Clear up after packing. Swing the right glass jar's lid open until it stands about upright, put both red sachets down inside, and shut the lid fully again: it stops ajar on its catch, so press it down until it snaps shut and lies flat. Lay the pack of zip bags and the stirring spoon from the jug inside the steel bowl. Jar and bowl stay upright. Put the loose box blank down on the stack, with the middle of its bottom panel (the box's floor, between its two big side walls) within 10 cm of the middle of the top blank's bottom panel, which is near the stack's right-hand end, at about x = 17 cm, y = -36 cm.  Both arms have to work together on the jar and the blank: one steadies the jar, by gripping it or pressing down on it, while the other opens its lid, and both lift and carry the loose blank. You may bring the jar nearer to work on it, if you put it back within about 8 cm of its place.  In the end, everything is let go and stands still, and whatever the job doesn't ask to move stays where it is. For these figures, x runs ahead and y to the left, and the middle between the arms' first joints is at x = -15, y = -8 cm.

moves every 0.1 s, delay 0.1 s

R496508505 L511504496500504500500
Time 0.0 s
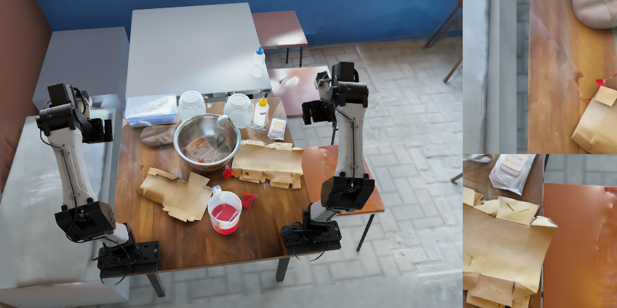C556 R569703422493588547599500515095 L396702401493586550599500515095

R492517511499501500500 L521508492499507499500
R484533522499503499500 L542516483498516499487
R479543532500506499500 L556518476499522499487
R477551542502513498500 L567522470498529499484
R477554549504520498500 L570523470498532498491
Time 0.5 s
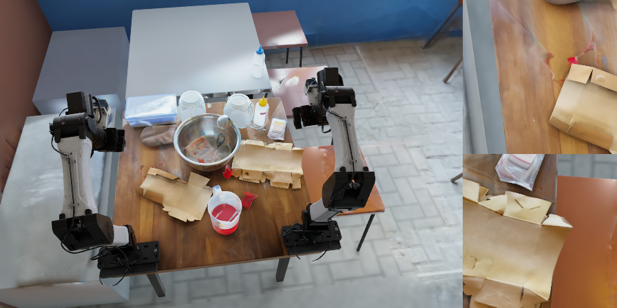C556 R563716427493591542599500516095 L409709396502588547600499497080

R478553553508526498500 L570525471497536498485
R478551554511530498500 L571527472496538498490
R479549554514531498500 L571527472495539498485
R480547555516530499500 L571526471495540499490
R483541550516526500500 L571525471495539499485
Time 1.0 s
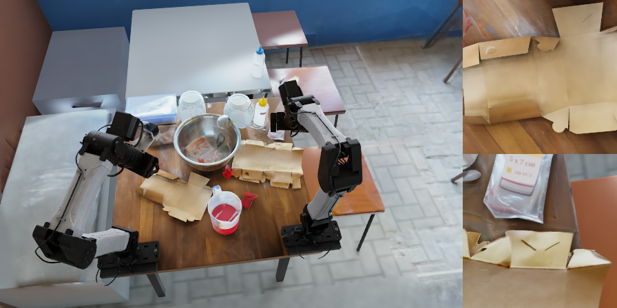C556 R552740440506591541600496496095 L436719385523591535588497452060

R486534545515522501500 L571526472495539500490
R490522536514517501500 L571528473495537500485
R493514528512513501500 L571529473495535500490
R497506518509509500500 L571528472496531500486
R500501511506507500500 L571526473496529500491
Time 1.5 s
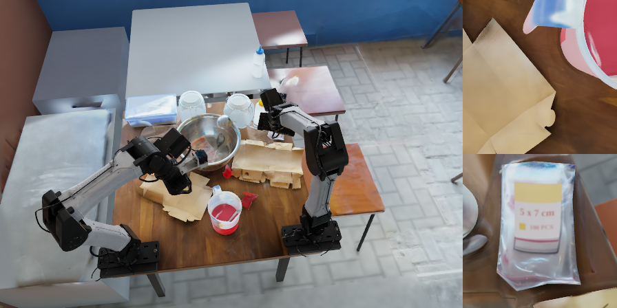C556 R546756455516586549596498473095 L468732371534594510547492412034

R502500506504505499500 L564523476497524499489
R502500504502504499500 L557517480498520498493
R502501503501503498500 L546507486500514496493
R502501502501502498500 L537501490500511496500
R501501502 L522497494500506496500
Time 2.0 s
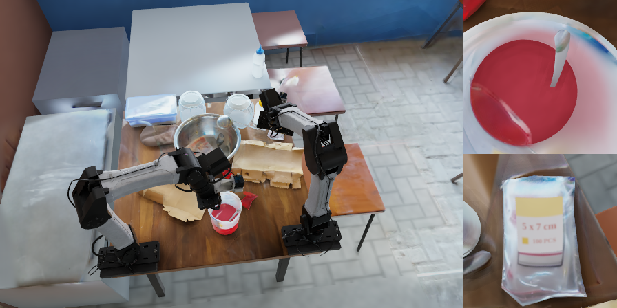C556 R546756456517584551595499469095 L489743362531595496521489403020

R500499502 L512496497499504497500
R500499502 L505495498499502498500
L503496497
L503496497
L503496497
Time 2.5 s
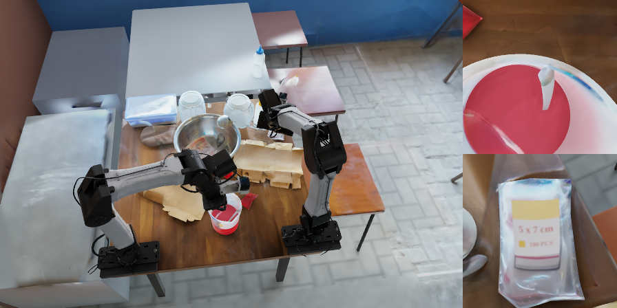C556 R546756457519583552595498468095 L494743361533594496517489402018

L503496498
L501498498
L500500498
L498502498
L498502498
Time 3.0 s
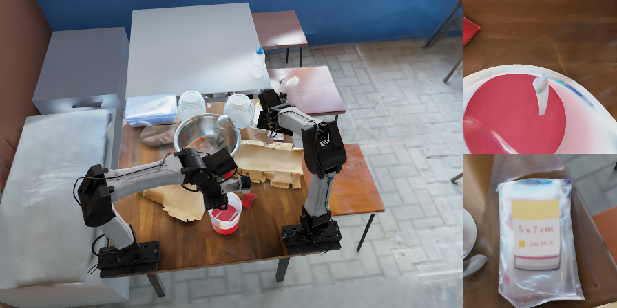C556 R546756457519583552595498468095 L495742361535594495516488402018

L498501499
hold
hold
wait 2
R500496497494496502500 L502506500500501501500
R501493494488493503500 L504511500
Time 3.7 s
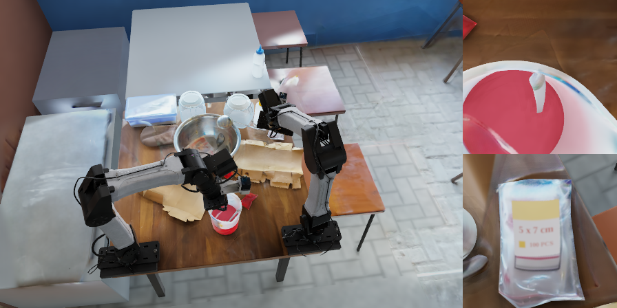C556 R546756457519583552595498468095 L495742360534594494516488402018

R501496491481488505500 L507517499499502501500
R504505485475486506500 L509522500
R504525486477488504500 L509525499499502502500
R501540488482491503500 L509526499
R499548492487493502500 L509525499
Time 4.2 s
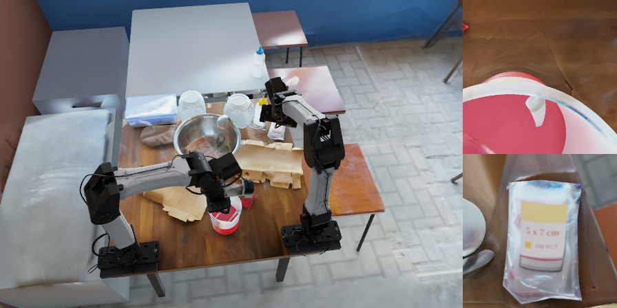C556 R547754459511591541597499477095 L497748360532595492514487402018

R499547498492495502500 L508525499
R500545502495496502500 L507522499
R501542505497498502500 L507519500
R502534505498498502500 L506517500
R501528503 L505516501
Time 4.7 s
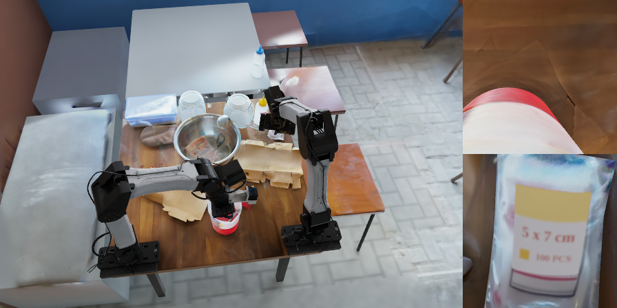C556 R547770461509594534598497481095 L500755359531595491512487402018

R501523500 L503516500
R501521499 L503516500
R501518495497499502500 L501512500
R501515493497499501500 L500509501
R501511491497499501495 L499507501499498501495
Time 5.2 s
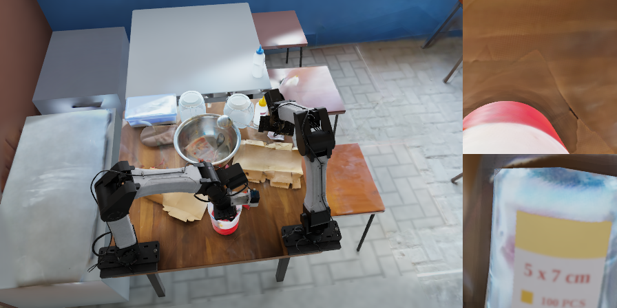C556 R547776464508593535598498482095 L501758359532594491511487401018

R502510490496499501495 L499507501499498501495
R502510490496499501491 L499507501499498501493
R502510490496499501491 L499506501499498500494
R501509491496499501491 L498505501500498500495
R501506494497499501491 L498504500499498501495
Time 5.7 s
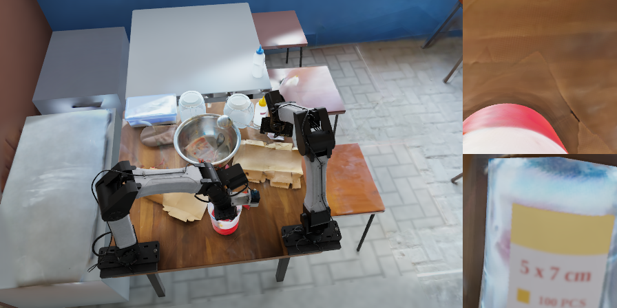C556 R547777463508594534598498482082 L502759359532594491511487401007

R500503497499500501491 L498504499500499501495
R500502497499500500491 L498504500500499501495
R500501498499500500491 L498504500500499501506
R500501498499500500491 L498504499
R501501498499500499491 L498503499
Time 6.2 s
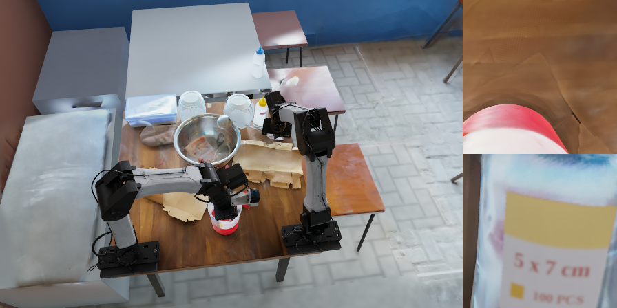C556 R547778463507594534598499483068 L502759359532594492513487402006

R500501498499500499491 L497503499
R500502497499500499491 L497503499
R500502497499500499491 L497503499
R500502497499500499495 L497503499
R500503496498500499491 L497503499
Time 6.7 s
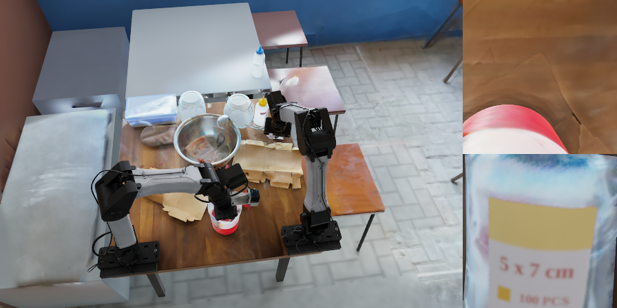C556 R548778463507594534598499482060 L502759359532594492513487402006

R500503496498500500495 L497503499
R500503496498500500495 L497503499
R500492496498500500495 L498492500
R499480496498500500506 L499481502
R500460496 L500465504
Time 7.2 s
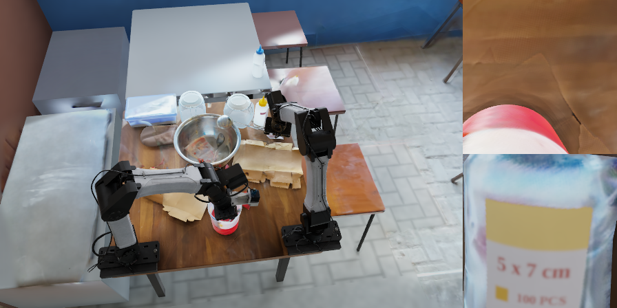C556 R548777463507594534598499482057 L502759359532594492513487402006

R499441496499500500506 L504448506
R498423500 L506433508
R497411503504500501506 L502426509
R500500500500500500506 L500500500500500500500
R500500500500500500500 L500500500500500500500
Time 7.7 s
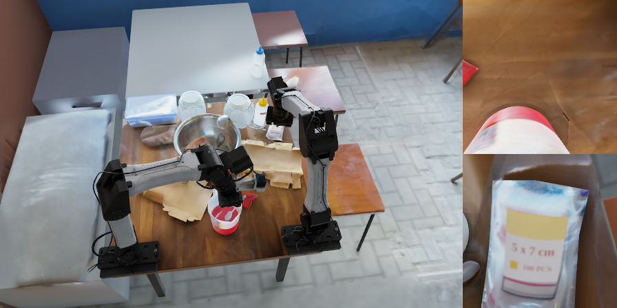C556 R548760464508594532598498482051 L507739363537593494514488402006

R501514495497500499506 L495512497
R498492506 L506484503
R497482511506500501506 L510477505503500494500
R497483511506500501506 L506482503502500495500
R497484510505500501500 L505484502502500496500
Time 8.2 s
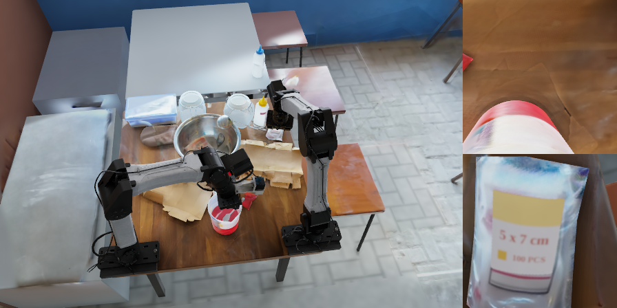C556 R549766461509596526598496482045 L505745362532594492515486402006

R497484510505500501506 L505484502502501496500
R498485509505500501500 L504485502502501497500
R499490505503500501506 L501490501
R499493502502500501506 L498495500
R499493502 L497498499
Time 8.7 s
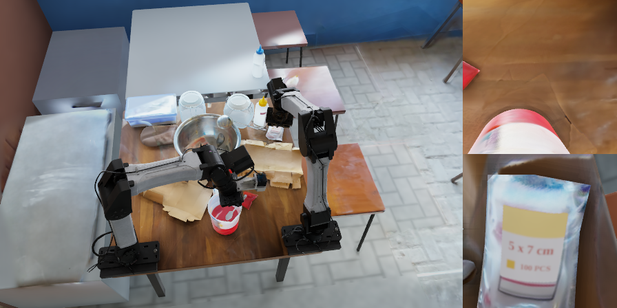C556 R548764463508595529598497482040 L507741363535593493514487402006

R500493502502500501506 L498498499
R500494501 L499498500
R500496501502500500506
R500498501501500500506
hold
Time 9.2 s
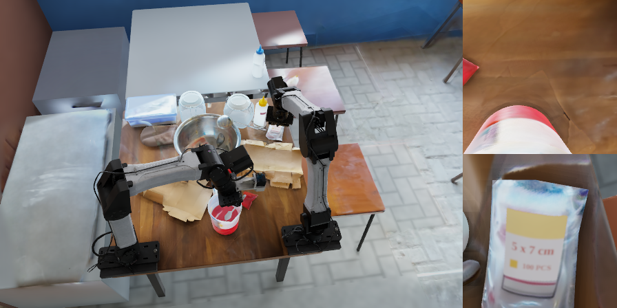C556 R548762463508595531598498482034 L506741362535594493514487402006

R500503500500500500506
R500502500
R500502500500500500506
R500503500500500500506
R500503499
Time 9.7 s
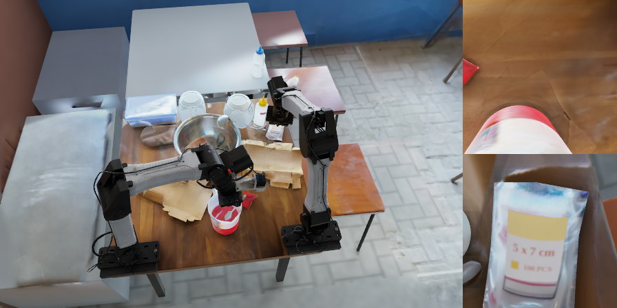C556 R548762464508595531598498482028 L506741362535594493514487402006

R500503499499500500506
R500503498
R500503498499500500506
R500503498499500500506
R501503498
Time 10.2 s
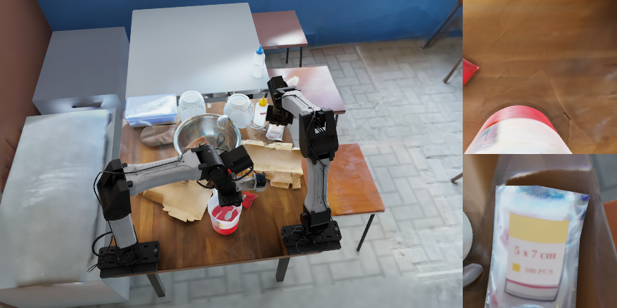C556 R548761464508594532598498482022 L506741362535594493514487402007

R501503498499500500506
R500503498
R500502498499500500506
R500501499499500500506
hold
